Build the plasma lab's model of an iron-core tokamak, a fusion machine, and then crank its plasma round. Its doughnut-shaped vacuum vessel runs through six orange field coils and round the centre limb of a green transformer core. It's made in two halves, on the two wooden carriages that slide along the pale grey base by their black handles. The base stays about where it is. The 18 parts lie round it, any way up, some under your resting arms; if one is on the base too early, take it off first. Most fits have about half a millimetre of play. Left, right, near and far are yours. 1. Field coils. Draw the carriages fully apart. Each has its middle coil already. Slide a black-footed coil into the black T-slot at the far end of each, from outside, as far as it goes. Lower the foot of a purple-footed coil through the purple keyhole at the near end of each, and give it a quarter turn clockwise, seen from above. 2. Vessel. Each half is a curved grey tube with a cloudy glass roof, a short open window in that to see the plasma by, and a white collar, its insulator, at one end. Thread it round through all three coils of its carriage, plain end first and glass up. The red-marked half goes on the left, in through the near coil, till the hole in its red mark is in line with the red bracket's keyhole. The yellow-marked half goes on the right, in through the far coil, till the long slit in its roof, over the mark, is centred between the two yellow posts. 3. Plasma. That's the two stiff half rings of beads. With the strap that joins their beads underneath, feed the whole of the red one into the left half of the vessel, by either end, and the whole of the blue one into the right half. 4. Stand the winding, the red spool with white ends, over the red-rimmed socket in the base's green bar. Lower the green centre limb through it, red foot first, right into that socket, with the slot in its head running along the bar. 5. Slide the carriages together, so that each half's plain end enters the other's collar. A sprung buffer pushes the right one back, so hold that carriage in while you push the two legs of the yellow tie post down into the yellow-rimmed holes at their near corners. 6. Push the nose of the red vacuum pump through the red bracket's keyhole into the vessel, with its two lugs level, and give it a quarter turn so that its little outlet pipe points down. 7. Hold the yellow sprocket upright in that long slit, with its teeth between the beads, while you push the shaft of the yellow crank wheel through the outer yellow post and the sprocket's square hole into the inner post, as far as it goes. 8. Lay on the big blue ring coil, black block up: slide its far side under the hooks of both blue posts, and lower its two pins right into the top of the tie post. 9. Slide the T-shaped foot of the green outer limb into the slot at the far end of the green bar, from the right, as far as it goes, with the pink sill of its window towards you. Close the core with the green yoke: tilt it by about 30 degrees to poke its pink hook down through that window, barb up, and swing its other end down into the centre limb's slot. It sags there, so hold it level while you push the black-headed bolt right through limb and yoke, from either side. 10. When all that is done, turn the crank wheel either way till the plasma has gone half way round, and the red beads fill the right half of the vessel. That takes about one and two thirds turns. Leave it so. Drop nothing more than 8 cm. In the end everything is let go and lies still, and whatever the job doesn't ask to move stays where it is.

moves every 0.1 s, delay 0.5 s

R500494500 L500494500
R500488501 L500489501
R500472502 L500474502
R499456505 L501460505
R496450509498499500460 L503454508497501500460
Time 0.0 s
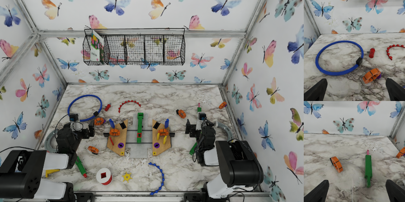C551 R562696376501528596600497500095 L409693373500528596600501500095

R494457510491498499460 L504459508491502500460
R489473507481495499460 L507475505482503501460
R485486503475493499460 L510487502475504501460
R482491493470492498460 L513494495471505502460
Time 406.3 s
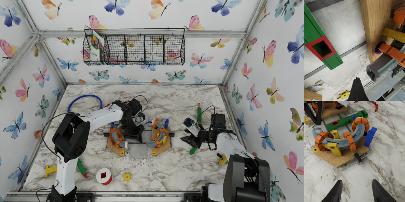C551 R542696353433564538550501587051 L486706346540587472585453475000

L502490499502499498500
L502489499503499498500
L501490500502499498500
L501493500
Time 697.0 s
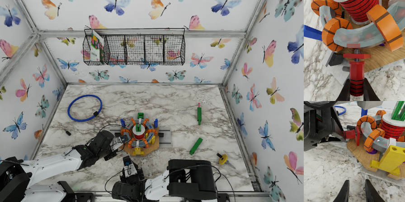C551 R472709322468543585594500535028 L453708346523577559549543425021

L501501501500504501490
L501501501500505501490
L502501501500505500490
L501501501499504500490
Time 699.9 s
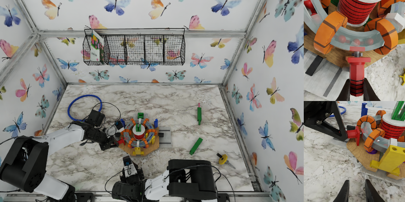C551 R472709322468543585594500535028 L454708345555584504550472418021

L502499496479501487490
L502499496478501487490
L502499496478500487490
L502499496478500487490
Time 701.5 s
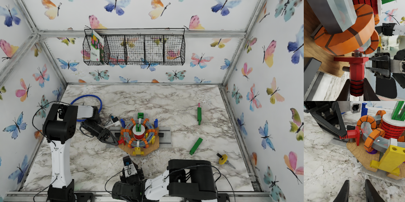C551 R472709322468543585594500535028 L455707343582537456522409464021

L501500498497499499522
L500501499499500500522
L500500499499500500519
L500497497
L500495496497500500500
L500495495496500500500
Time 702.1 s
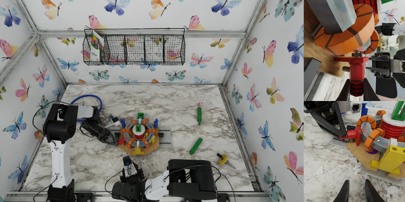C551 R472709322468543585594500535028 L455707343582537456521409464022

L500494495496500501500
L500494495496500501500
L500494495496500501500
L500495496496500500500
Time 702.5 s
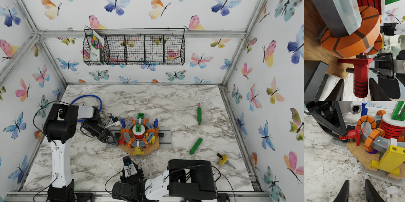C551 R472709322468543585594500535028 L456709344582538457521410461041

L500496497
L500497498
hold
hold
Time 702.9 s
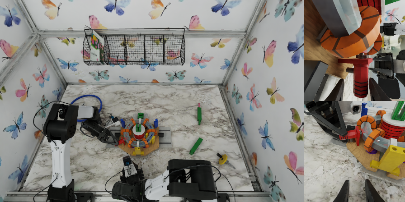C551 R472709322468543585594500535028 L456709344582537456521410462041

hold
hold
R497502500498500499525 L499499501
R495503500495499498525 L497499502
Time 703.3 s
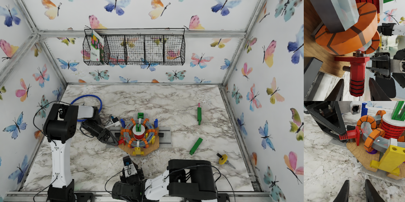C551 R472709322468543585594500535028 L455708343582536455521409465041

R489507499490497495513 L493497505
R482509499486496493500 L488495507
R480511498481496492500 L481493512501500502500
R484515498478497489500 L476492512500501504500
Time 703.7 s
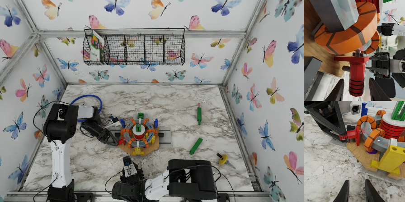C551 R472709322468543585594500535034 L455708343582536455521409466041

R492520496475497487500 L476490514500502509500
R497522493474498485500 L477488515500502514500
R503520490473499485500 L482484517501501520500
R505517488472500485500 L484479520502498524500
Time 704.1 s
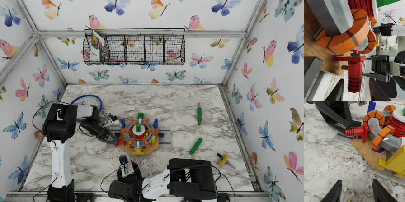C551 R467709321466552579592500540052 L454705346583536457521409463041

R509513486472501486500 L485472522504495526487
R512511485471502486500 L485467524506492527487
R516507483471503486500 L485466524506489527492
R518504482471504486500 L485467523506486526500
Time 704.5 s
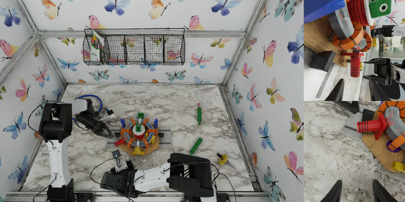C551 R462711320470571564591501542052 L448701353579544458528413460041

R520500480471505486500 L487466522507484525500
R522497478471506486500 L487464522508482523500
R519500482478505489500 L490474518507486517500
R520498482479506489500 L489473519508485515500
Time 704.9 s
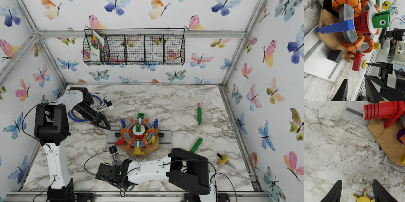C551 R462711317476585547591502542052 L444693360571561466546423456029

R521495481478507489500 L489470520510483515500
R516494486482506491500 L491475517509486513500
R515497488485506492500 L491466518512484512500
R515502488486506492500 L490461519514482512500
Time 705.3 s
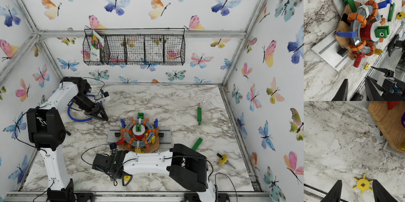C551 R464708313485595526592504538052 L441681366561577479566437460029

R512504490488505493500 L490468518513485510500
R508509494491504494500 L493464517514483510500
R506513497494504496500 L495462516515481510500
R504514499496503496500 L507463509517480511500
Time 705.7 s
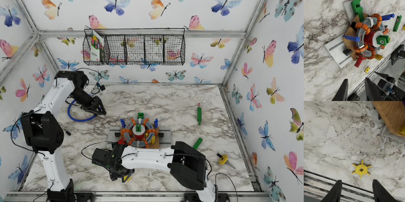C551 R468705309491599509594505533052 L439673370553584492578447467029

R504513500496503497500 L518463501519479512500
R505512500497503497500 L515473502517483509500
R505510500497503497500 L517482501516483507500
R505508500497503497500 L518490502516482506500
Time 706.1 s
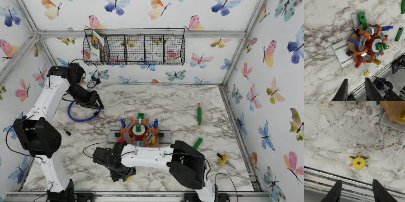C551 R470706306496600502595504531052 L438664372546589505586456475029

R505507500497503497500 L522493499517481506500
R505507500497503497500 L528484495522482502500
R505507500497503497500 L525478495525479498500
R505506500498502497500 L519477500524479496500
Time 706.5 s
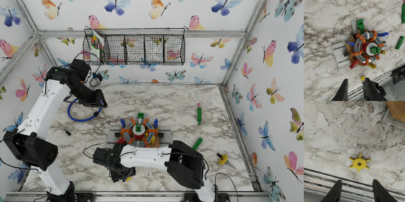C551 R470708306496600501595504531052 L446654366538590519592466480029

R504504500 L518476500525478492500
R503502499 L520477499525477488500
R503500499 L514480503522480489500
R502500500 L514474502522479484500
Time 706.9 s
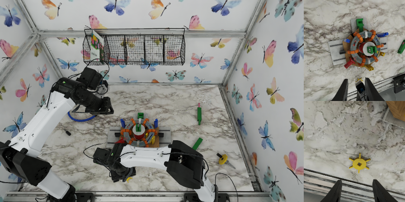C551 R470708306496600500595504530052 L454656356530591529595473486029

L513472501523479481500
L510477503519481484500
L510474501518483481500
L508473505517482480500
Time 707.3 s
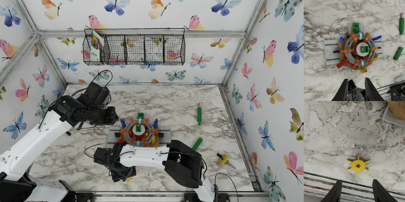C551 R470709306498600499596503529052 L461655347529585544595471492029

L506478502516483480500
L506477505514486483500
L505476508514487483500
L504477508513488483500
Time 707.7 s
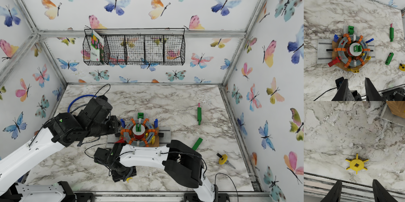C551 R471709306499600499596502528052 L464653342532577555593463498029

L504480505512489484500
L503478505511489484500
L504478506511489484500
L504480505510490484500
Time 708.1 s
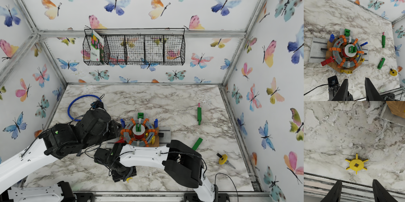C551 R471710306499600499596502528052 L466652338535569563588453503029

L503481504510490484500
L502480507509491486500
L502479509509492488500
L502480511508493490500
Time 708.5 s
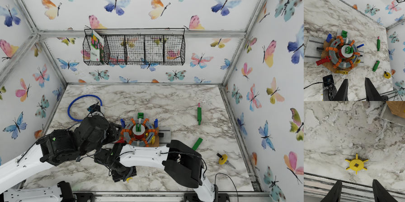C551 R471710306499600499596502528052 L467651336538563567583445505029

L502482511508493491500
L502483510507494492500
L502483510507494492500
L502484509507495493500
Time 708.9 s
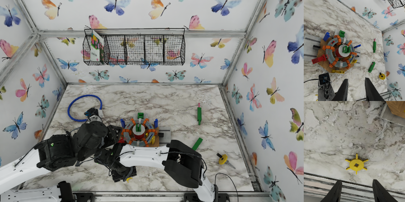C551 R471710306499600499596502528052 L467651334540560570580440506029

L503487507505496494500
L503491504504498495500
L502495503502499497500
L501498501
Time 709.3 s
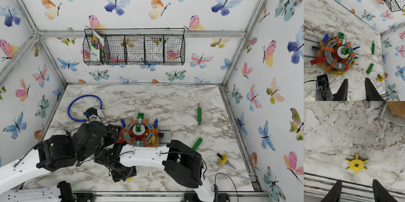C551 R471709306499600499596502528052 L467649335539557572578438507029

hold
hold
hold
hold
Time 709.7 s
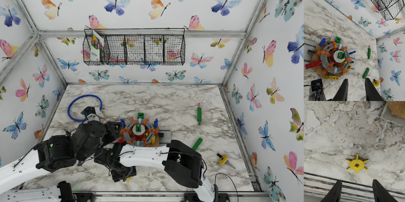C551 R471709306498600499596502528052 L467646337539552576574434507029

R500504500
R500508501
R500515502
R500520502
R502522501
R503517500
R502515500
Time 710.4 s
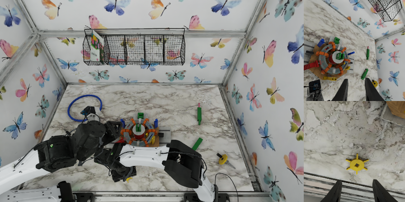C551 R471710306498600499596502528052 L468646337540551576574433507029

R501513500
R502515500
R504516499
R504513499
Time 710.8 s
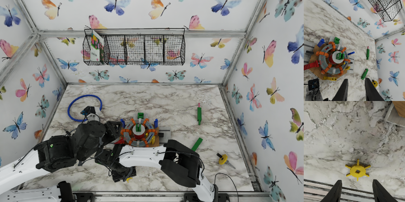C551 R470714307499600499596502528052 L468646337540551576574433507029

R504512499
R503511499
R504510499
R504509499
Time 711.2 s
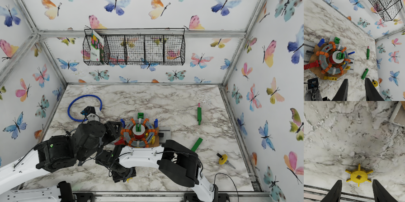C551 R470716307498600499596502528052 L468646337540551576574433507029

R505507499
R505506499
R505506498
R505506498
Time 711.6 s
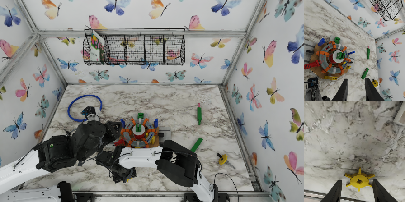C551 R470718307497600499596503528052 L468646337540552576574433507029

R504505499
R502503499
hold
hold
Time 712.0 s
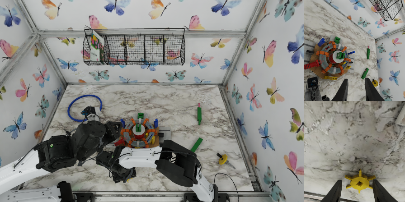C551 R470719307497600499596503528052 L468646337540552576574433507029

hold
R501500500500500500460
R501500500500500500460
R500500499500500500466
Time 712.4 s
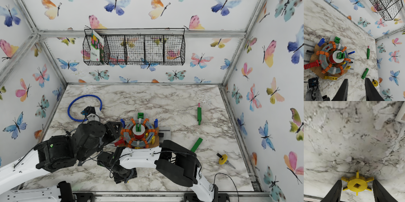C551 R471720307498600499596502528052 L468646337540552576574433507029

R499501499500500500467
R499501499500500500467
R499501500500501500467
hold
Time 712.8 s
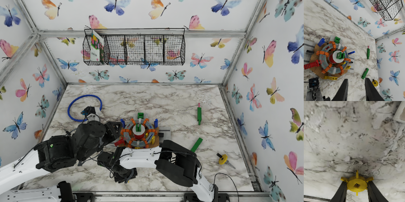C551 R471720307499600499596501528034 L468646337540552576574433507029

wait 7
L497501503500500503500
L493503507500500505500
L483508513499501512500
L474512520499501518500
R498499500 L468516522497503522500
R498498500 L467519520496505524500
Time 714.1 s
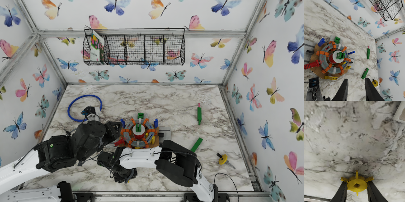C551 R471720307499600499596501528034 L468646337540552576574433506029

R498497500 L475517513496506520500
R498493500 L474517510494507519500
R498489500 L471517510493508520500
R498487500 L472515510493506518500
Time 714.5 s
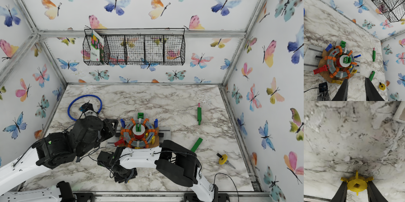C551 R471720307499600499596501528034 L461648342533555577581441508029

R497480502499502502490 L470516508492508518500
R495474505498503503490 L468517505491509517500
R495471506498504504490 L467516505491508516500
R492465511496506507490 L467516502489509515500
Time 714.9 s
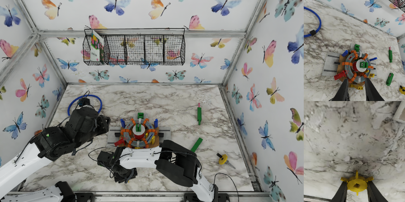C551 R471720307499600499596501528034 L449653348521565573592461508029

R492462513495508508490 L466515500488511514500
R490458515494509510490 L463515498488510514500
R490454518493510512490 L463516494487512512500
R490452518493511513490 L464516490487513510500
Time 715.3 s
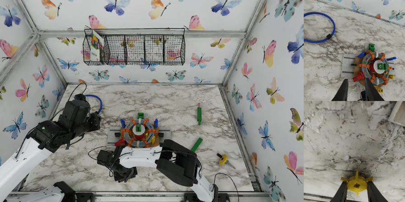C551 R471719308500600498596501527034 L438656351512571569597476508029

R491452519492511514490 L462515489486513509500
R492460511494508511490 L477511491489512506500
R493458512493509512490 L479510488490513504500
R494453515493510513490 L476510485490513502500
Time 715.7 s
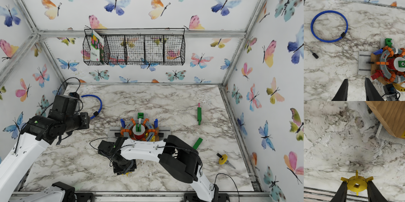C551 R470712315494600494598507519034 L423660352504580560600492504029

R493450518493511514490 L471510484490511501500
R496446523493512516490 L479508486491511501500
R498444523493512517490 L490506489493512499500
R498447519493511516490 L494504490495510498500
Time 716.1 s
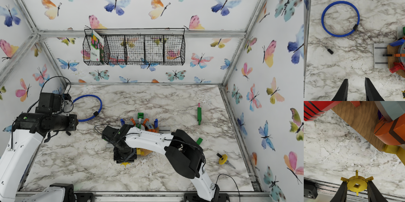C551 R468706321486599490598515509034 L412663350501586552600500499029

R499447521494511517490 L497503493496506498500
R500447522494511519490 L502502496497504497500
R501451519495510517490 L504502498498503497500
R503450522495510519490 L503502499498502497500
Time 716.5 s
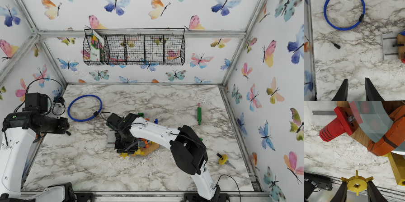C551 R468696330474595486596526496034 L402666346501590544599503490029

R503449524496510520490 L503502499499501497500
R502452521497509519490 L502502500499500497500
R504449525498509520490 L502501500
R504447525499509522490
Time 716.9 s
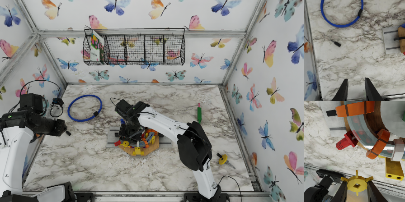C551 R469689338462591485592535484034 L400666344503591542599503486029

R504447524500508522490
R505448522501507521490
R503451517502505519490
R500453513503504517490
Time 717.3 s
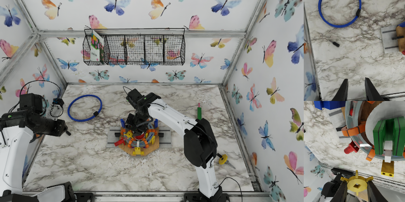C551 R474682348450585485584544469034 L401666344505591541599501484029

R499455510503503515490
R498456508504502514490
R498459506504501513490
R498461504504501512490
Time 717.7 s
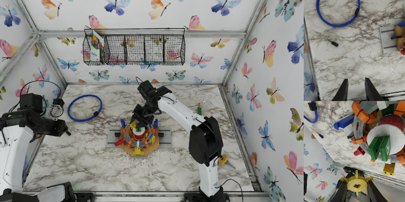C551 R478676357438577489574554460034 L401666344506591541599500484029

R498462504504501511490
R499461504505501511490
R499461504505501511490
R499462504505501511490
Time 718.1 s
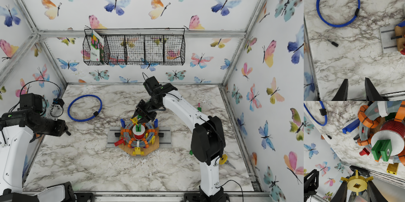C551 R480673361432573490569558456034 L401666344506591541599500484029

R498464502505501510490
R496465500505500509490
R495466498505500509490
R495467498505500508490
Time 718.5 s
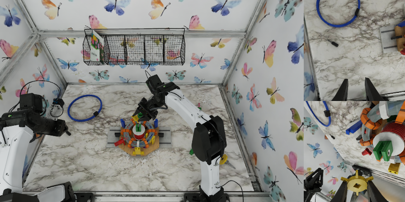C551 R481671362430571491566560455034 L401666344506591541599500484029

R495467498505500508490
R495468498505499508490
R496472498505499507490
R497481499503499505490
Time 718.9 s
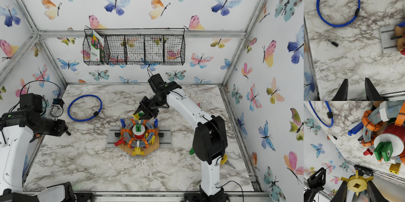C551 R482670363429570492565561454034 L401666344506591541599500484029

R498493500
hold
R500505501
R500506501
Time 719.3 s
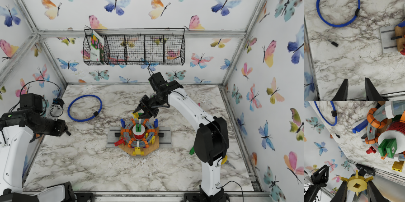C551 R481664363425566494562566457034 L401666344506591541599500484029

R500506501
R500506501
R500505501
R500505501
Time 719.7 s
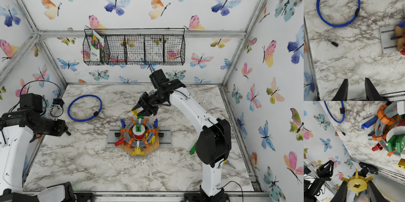C551 R480660363423564495560568458034 L401666344506591541599500484029

R500505501
R500505501
R500504500
R501502500
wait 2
L505500505501499500500
L510500509502497500500
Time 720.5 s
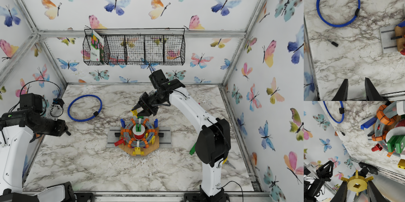C551 R480661363424564495560568458034 L401666344506591541599500484029

L521499518505495499500
L531499525508493498500
L528500524508492498500
L529501522509490496500
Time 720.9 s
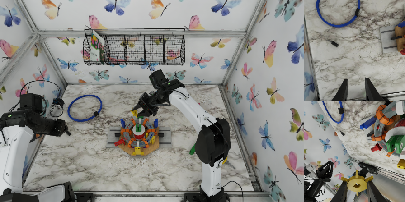C551 R480662363424565494560567457034 L401666344506591541599500485029

L531500521509488494500
L536499521510489493500
L540496520511489490500
L540496517512488489500
